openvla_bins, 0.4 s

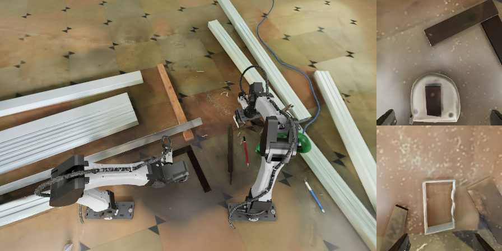R 285 -35 1054, -7 29 96, 97 -21 13, 67. L -84 198 895, 6 6 100, 100 3 -6, 93. Camera 932, 0 -53 -85

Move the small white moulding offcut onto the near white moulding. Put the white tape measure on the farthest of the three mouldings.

128 128 128 128 128 128 181 128 128 128 128 128 128 255
